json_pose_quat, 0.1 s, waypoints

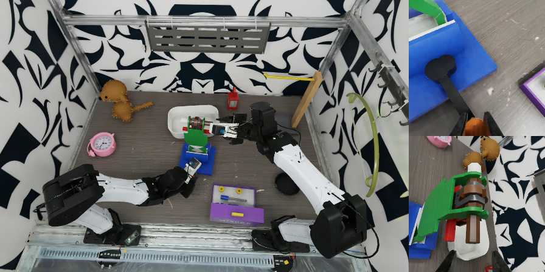R 323 -70 280, 50 76 -42, 71 -8 70, 34. L 219 21 57, 57 -50 -65, -66 -75 0, 18. Camera -169 -36 925, 56 2 -82, 4 -100 0
{"right": {"position": [0.323, -0.070, 0.280], "rotation": [0.030, -0.504, -0.676, -0.537], "gripper": 0.034}, "left": {"position": [0.219, 0.021, 0.057], "rotation": [0.146, 0.849, -0.321, 0.393], "gripper": 0.018}}

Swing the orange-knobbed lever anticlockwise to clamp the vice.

{"right": {"position": [0.323, -0.070, 0.279], "rotation": [0.030, -0.506, -0.676, -0.535]}, "left": {"position": [0.223, -0.008, 0.056], "rotation": [0.142, 0.853, -0.315, 0.392], "gripper": 0.000}}
